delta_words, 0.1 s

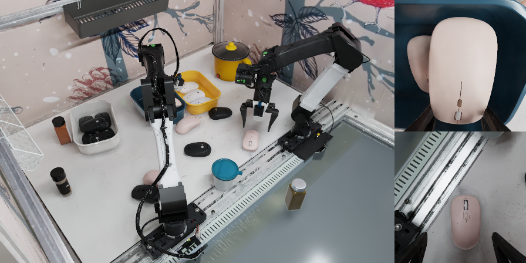R 209 781 870, -12 88 -46, -96 0 26, 86. L -155 782 993, 1 100 7, 57 5 -82, 55. Camera 859, 0 68 73, 100 1 0

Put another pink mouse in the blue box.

R right 0 tipaway 0 open 1 L right 4 down 26 near 10 tipnear 3 cw 1 tipright 1 close 13
